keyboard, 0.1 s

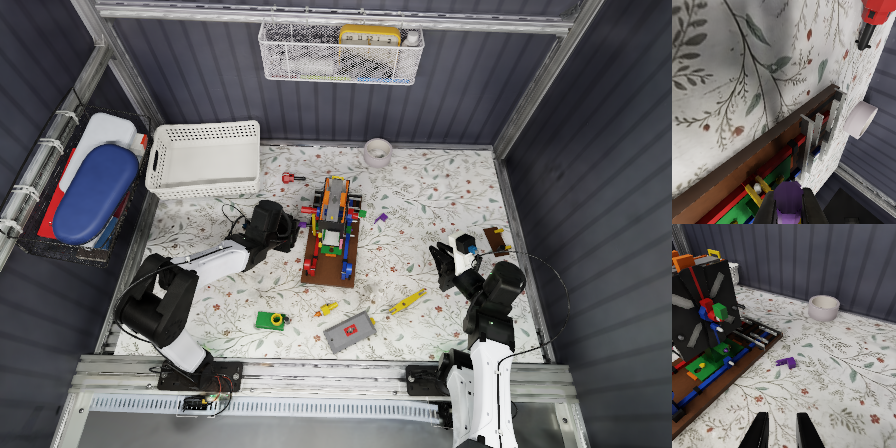R 254 780 366, -46 25 85, 88 1 47, 18. L -99 905 495, 40 66 64, 8 -72 69, 15. Camera 981, 1 88 48, 100 -2 0

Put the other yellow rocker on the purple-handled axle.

R> x1 L> d2 x15
